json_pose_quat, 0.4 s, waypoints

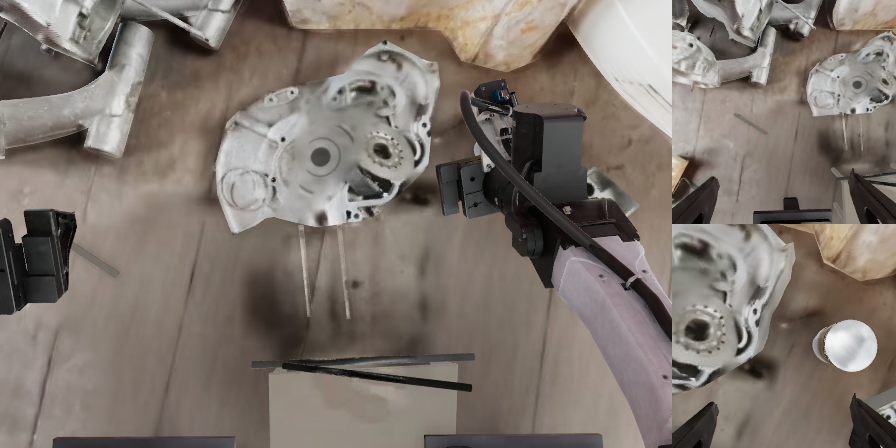R 391 -180 156, 48 12 -87, 25 -97 1, 91. L 276 266 413, 46 -3 -89, -1 -100 3, 92. Camera 208 15 876, 15 -2 -99, 0 -100 2
{"right": {"position": [0.391, -0.180, 0.156], "rotation": [0.028, -0.960, -0.123, -0.251], "gripper": 0.091}, "left": {"position": [0.276, 0.266, 0.413], "rotation": [0.016, 0.971, -0.003, 0.237], "gripper": 0.092}}

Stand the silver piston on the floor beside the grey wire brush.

{"right": {"position": [0.419, -0.254, 0.101], "rotation": [0.031, -0.962, -0.109, -0.250]}, "left": {"position": [0.276, 0.265, 0.413]}}
